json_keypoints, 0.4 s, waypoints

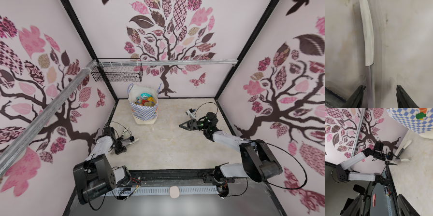R 265 -70 224, -1 100 -2, 41 -2 -91, 52. L 195 352 30, 13 -17 -98, -90 -44 -5, 50. Camera -55 63 798, 64 -1 -77, -2 -100 0
{"right": {"points": [266.7, -189.9, 226.9, 250.5, -69.4, 256.8, 280.0, -70.5, 191.4]}, "left": {"points": [178.9, 372.3, 147.0, 163.7, 336.7, 28.2, 226.3, 367.7, 31.5]}}

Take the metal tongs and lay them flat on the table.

{"right": {"points": [266.8, -189.8, 226.8, 250.6, -69.2, 256.7, 280.1, -70.4, 191.3]}, "left": {"points": [169.2, 381.3, 212.3, 152.8, 344.8, 93.6, 216.8, 375.9, 96.6]}}
